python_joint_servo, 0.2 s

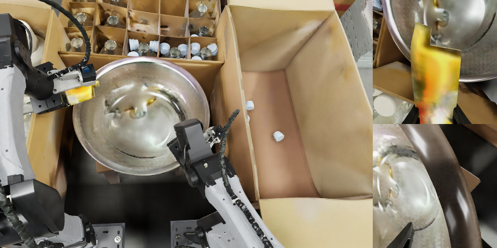R joints 20 59 35 -38 4 73, 233 -95 400, 46 9 -88, -70 -58 -43, 61. L joints 14 95 95 -81 15 84, 328 205 525, 22 -21 -95, -93 -33 -14, 38. Camera 12 4 1143, 37 -14 -92, -5 -99 13
right.servo_j([0.356, 1.027, 0.603, -0.660, 0.076, 1.271])
right.gripper.move(0.061)
left.servo_j([0.239, 1.658, 1.661, -1.407, 0.261, 1.473])
left.gripper.move(0.038)

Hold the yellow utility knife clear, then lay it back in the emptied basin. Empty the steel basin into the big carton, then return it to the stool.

right.servo_j([0.366, 1.012, 0.613, -0.833, 0.109, 1.268])
left.servo_j([0.134, 1.648, 1.637, -1.368, 0.194, 1.314])
left.gripper.move(0.000)
